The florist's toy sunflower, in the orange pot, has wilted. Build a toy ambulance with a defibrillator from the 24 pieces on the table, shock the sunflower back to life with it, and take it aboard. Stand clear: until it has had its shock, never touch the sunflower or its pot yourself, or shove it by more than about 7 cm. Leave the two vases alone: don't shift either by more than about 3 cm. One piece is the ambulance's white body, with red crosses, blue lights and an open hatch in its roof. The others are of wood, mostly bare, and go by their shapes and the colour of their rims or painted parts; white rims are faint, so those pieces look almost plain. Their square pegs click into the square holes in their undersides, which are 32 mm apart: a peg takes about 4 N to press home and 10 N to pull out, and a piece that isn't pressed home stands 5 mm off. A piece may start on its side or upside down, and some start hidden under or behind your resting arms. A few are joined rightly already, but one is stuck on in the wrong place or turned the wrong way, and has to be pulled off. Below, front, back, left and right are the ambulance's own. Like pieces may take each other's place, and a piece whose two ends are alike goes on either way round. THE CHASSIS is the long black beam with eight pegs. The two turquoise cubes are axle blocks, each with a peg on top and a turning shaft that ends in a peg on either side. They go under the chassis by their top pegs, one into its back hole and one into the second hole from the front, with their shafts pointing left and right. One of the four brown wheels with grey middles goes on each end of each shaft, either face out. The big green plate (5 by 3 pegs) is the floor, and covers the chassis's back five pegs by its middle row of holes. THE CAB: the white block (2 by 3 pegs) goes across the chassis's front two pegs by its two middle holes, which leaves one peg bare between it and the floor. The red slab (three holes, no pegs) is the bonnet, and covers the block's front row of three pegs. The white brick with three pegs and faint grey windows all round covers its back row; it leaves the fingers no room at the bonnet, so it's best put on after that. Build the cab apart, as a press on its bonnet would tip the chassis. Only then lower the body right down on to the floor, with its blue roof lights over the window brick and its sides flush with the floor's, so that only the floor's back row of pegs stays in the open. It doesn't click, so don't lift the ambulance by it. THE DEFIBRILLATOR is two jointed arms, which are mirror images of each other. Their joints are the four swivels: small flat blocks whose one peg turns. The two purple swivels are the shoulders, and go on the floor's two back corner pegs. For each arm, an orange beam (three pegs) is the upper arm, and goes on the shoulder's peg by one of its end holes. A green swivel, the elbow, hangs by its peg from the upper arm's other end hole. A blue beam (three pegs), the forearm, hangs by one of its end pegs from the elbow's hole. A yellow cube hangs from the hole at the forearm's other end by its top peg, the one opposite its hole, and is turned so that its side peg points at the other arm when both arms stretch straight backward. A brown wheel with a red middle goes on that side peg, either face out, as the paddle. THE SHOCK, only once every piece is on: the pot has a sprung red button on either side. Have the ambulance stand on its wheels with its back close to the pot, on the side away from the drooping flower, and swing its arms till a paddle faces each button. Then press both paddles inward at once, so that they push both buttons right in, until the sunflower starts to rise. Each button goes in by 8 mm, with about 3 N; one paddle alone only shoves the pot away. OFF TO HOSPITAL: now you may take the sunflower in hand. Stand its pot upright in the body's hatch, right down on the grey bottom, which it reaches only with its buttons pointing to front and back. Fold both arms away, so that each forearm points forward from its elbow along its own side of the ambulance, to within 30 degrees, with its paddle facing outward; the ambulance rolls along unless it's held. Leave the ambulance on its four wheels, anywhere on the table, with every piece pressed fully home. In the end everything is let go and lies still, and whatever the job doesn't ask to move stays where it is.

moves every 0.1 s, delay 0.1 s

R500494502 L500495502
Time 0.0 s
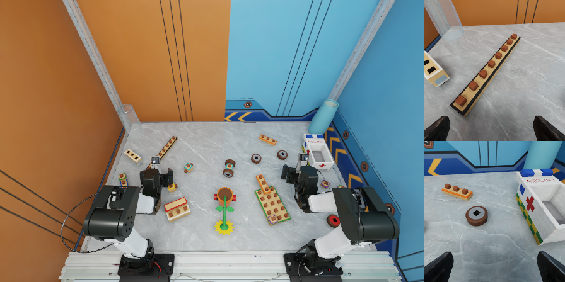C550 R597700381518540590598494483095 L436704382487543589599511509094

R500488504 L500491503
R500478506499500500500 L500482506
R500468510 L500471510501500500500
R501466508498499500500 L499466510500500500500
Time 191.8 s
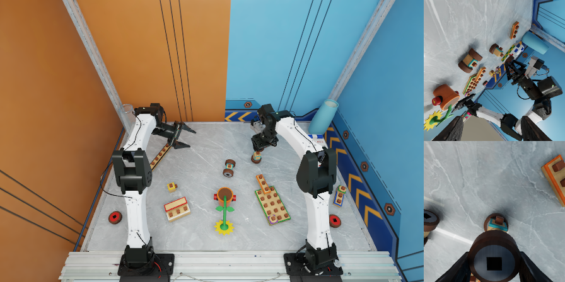C550 R557694401490597520591501541051 L479670398586551503541428556066

R504490491504500501490
R503487495505500501490
R502488495505500501490
R503490495504499501490
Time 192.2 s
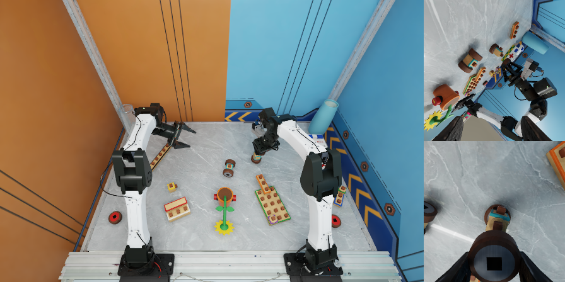C550 R558694398490597520591501541051 L479670398586551503541428556066

R503491494504500501490
R503491495504500501490
R502490498504500501490
R501489501504500501490
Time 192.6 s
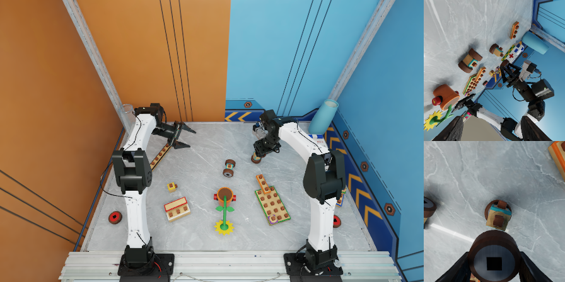C550 R558695395490597520591501541051 L479670398586551503541428556066

R501489502503500501490
R501490501
R501490501
R502490501
R501490501
R501490501
R501490501
R501490501
R501490501
R501490501
R501490500
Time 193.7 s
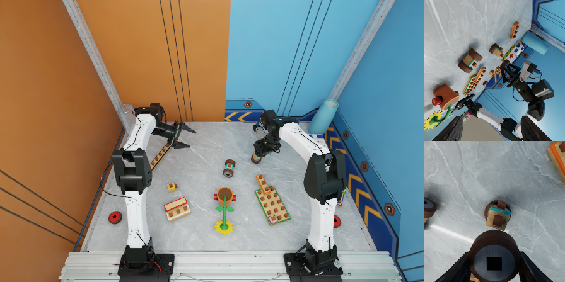C550 R558694396490597521591501541051 L479670398586551503541428556066

R500492500
R500496500
hold
hold
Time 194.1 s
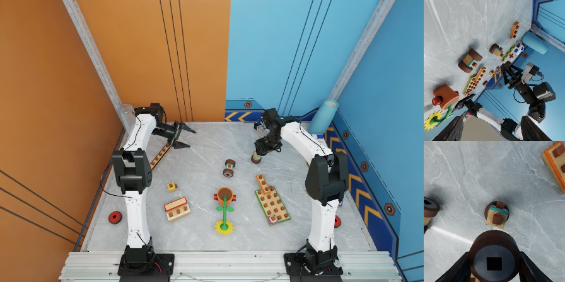C550 R559692396489597523591500541051 L479670398586551503541428556066

hold
R498496506500507499490
R497492511499514499490
R496496516499520499490
R498511515497522498490
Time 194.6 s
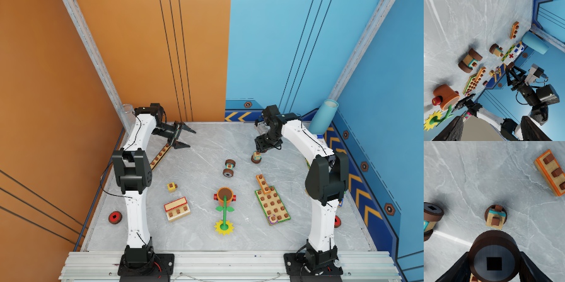C550 R558686399489595528594501535051 L479670398586551503541428556066

R499528507492521496490
R499531502491516496490
R499527500493511496490
R500523499496507496490
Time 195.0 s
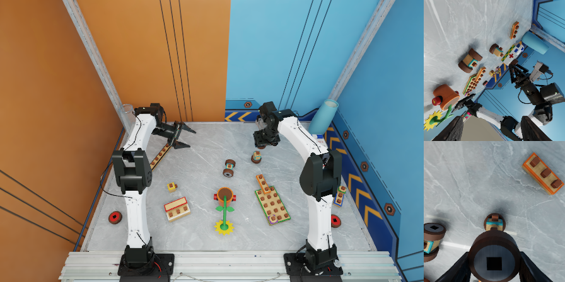C550 R557688402493596527598502518051 L479670398586551503541428556066

R500523499497504496490
R500526499497503497490
R499526499497502497490
R499522500497502497490
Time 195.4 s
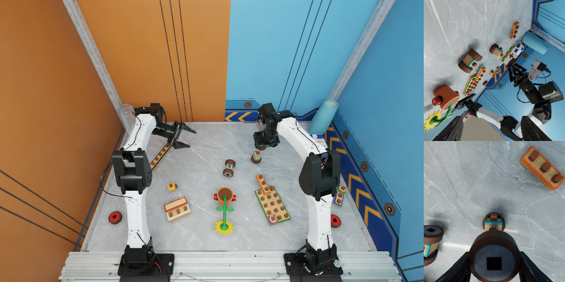C550 R558690402494596526599502516051 L479670398586551503541428556066

R499517502498502497490
R499517502498502497490
R499517502498501497490
R498517502498501497490
R499517502498501497490
R499517502498501497490
R499517502498501497490
R499517502498501497490
R499517502498501497490
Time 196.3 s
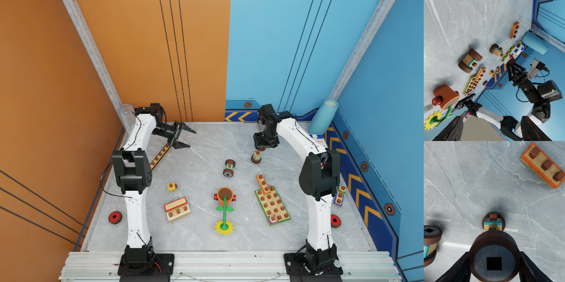C550 R558691402495596526599501515051 L479670398586551503541428556066

R498516501498501498490
R498513500
R500507499
R501504499
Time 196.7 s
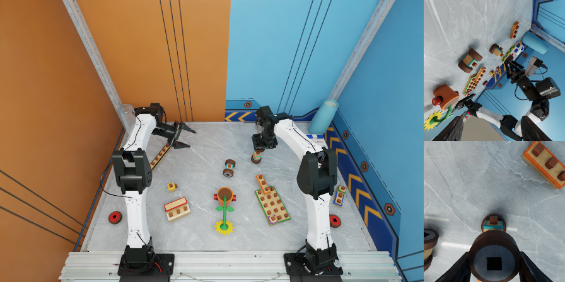C550 R557694403496597525599500515051 L479670398586551503541428556066

R501504498
R501504498
R501504498
R501504498
R501504497
R501504497
R501504497
R501504498
R501504498
R501503498
R501503498
R500506498
R499509498
R499512498500500499490
R499510498
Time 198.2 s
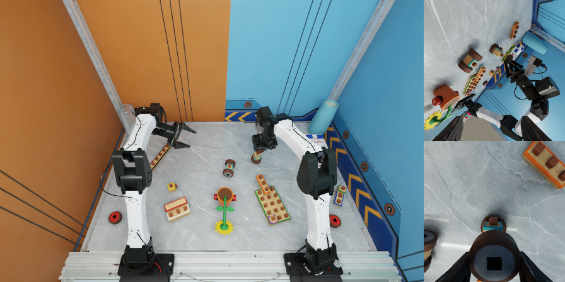C550 R557695402496597525599500515051 L479670398586551503541428556066

R498509499
R498505501
R498503502
R499502501
